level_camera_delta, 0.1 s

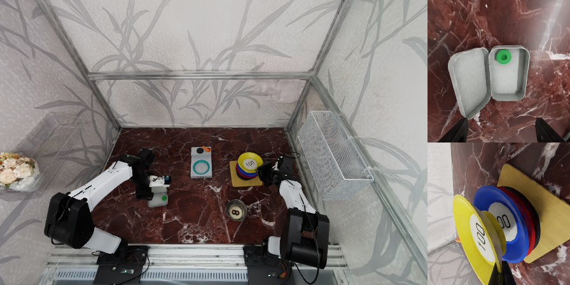R 209 791 454, -38 68 63, 30 73 -61, 4. L -310 807 356, -1 100 -1, 19 -1 -98, 69. Camera 905, -1 78 63, 100 1 0

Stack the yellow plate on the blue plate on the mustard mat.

R502512506502499499496 L500500500500500500501
